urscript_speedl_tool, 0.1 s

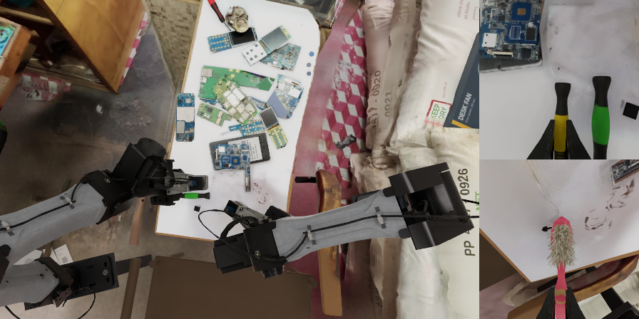R 88 783 21, 16 97 18, 47 -24 85, 11. L -122 803 133, 56 81 18, 2 20 -98, 12. Camera 829, 1 97 23, 100 -1 0

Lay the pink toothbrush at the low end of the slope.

speedl(in_tool([0.136, -0.080, -0.007, -0.05, 0.04, -0.41]), a=5) # right
rq_move(255) # right
speedl(in_tool([0.000, 0.000, 0.000, 0.00, 0.00, 0.00]), a=5) # left
rq_move(255) # left
